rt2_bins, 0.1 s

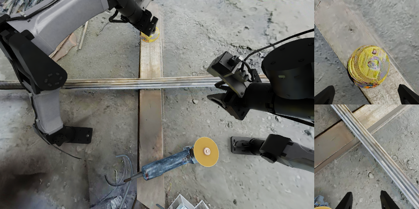R 165 -150 217, 30 47 -83, 83 -55 -1, 40. L 475 89 103, 37 -23 -90, -53 -85 0, 91. Camera 61 0 564, 17 3 -99, 6 -100 -3

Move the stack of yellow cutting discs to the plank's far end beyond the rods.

0 128 128 128 128 128 128 144 128 128 129 128 128 128 0
